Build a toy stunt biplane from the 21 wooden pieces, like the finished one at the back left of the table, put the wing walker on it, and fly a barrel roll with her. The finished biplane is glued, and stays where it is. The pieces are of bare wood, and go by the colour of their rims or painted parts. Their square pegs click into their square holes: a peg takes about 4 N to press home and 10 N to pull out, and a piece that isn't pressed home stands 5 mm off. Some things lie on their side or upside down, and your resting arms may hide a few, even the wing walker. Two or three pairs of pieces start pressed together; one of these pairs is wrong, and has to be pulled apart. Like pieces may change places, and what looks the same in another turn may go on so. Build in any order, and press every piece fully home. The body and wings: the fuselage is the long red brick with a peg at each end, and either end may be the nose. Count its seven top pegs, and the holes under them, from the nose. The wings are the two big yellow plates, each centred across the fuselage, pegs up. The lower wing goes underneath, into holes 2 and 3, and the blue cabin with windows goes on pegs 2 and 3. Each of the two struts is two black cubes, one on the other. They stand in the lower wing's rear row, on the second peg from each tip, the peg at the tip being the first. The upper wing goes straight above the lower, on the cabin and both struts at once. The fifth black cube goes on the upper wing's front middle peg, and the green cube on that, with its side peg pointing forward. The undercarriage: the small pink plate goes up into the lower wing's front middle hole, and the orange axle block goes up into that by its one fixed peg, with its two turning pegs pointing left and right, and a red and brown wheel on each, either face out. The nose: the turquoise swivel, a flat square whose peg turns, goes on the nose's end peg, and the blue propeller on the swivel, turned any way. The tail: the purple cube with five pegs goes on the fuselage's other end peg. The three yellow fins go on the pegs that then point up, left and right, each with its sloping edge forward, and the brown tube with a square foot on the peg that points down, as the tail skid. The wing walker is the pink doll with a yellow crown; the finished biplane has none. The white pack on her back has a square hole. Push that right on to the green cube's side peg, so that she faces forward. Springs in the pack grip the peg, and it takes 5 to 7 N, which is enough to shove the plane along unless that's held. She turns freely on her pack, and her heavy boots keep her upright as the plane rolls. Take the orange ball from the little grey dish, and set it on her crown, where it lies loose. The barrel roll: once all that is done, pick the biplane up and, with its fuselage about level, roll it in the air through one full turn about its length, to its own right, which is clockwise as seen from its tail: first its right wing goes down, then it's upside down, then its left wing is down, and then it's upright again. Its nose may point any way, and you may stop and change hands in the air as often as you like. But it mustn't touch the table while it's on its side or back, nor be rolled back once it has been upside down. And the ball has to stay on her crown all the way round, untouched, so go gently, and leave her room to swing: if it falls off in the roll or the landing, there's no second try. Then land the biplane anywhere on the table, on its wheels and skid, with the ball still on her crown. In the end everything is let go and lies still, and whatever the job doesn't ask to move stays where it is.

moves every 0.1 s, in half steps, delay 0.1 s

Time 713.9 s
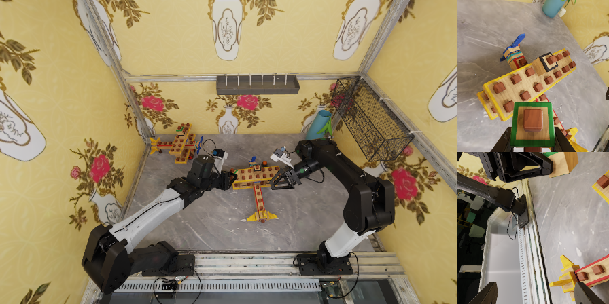C550 R538661345414542472510570571063 L504663358572552547569452446031

R474524487518476519500 L550440415515558468490
R473524485518476519500 L545454416517558466490
R473524485515476519500 L544462414518558465490
R476524486514478517500 L534482420520554467490
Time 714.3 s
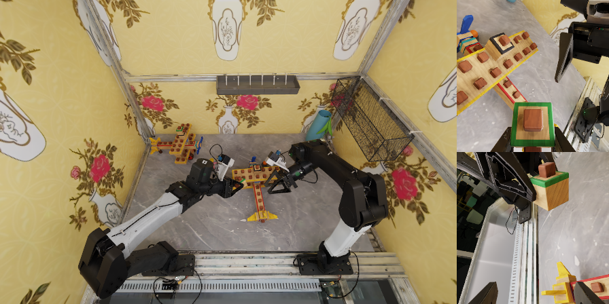C550 R534665344415540465496561579063 L510664346586545526549445433031

R479520486511482517500 L527492428520548467490
R482516486510486515500 L520492441521540468490
R487512490504490512500 L517472461523530471490
R486514488499492508500 L515466473525522473490
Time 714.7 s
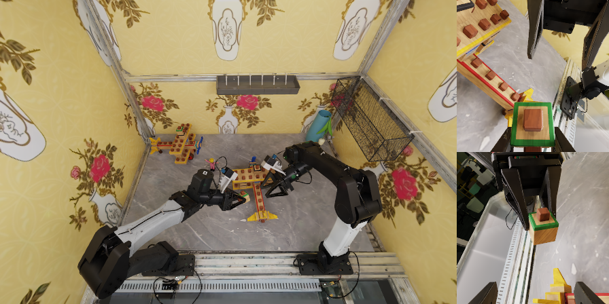C550 R531667342416538461486554583063 L512672338591539511535440428031

R483514488494494505500 L511472481524518476490
R482514486492494503500 L508486481521514481490
R484514487491496502500 L506486485518512484490
R489514489490498503500 L506478488518512484490
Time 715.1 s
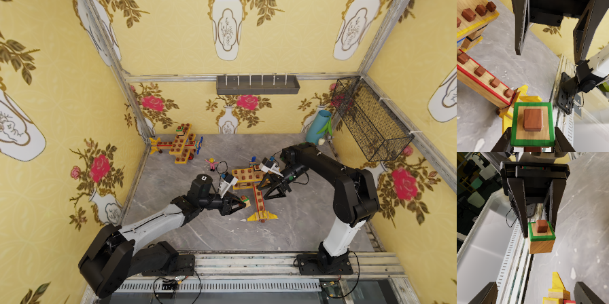C550 R529668341418538458480551584063 L512676334593535507528441425031

R491512492488498501500 L507470492518510484490
R488512491488500501500 L507470492519510485490
R484510490487500500500 L505474493519508485490
R483508488487502500500 L504478492517508486490
